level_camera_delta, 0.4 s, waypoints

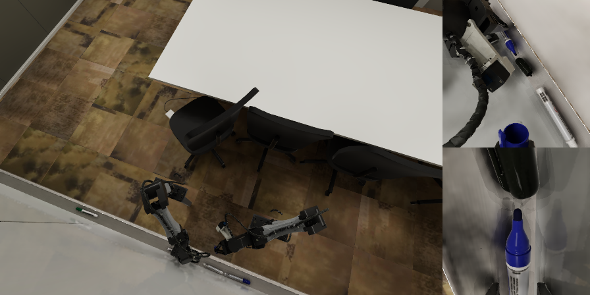R -222 1286 -129, -18 89 -41, -35 -45 -82, 29. L -18 1177 -103, -75 59 -30, 58 80 14, 16. Camera 1305, 0 94 35, 100 0 0

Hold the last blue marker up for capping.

R498510505503500501471 L500500500500500500484
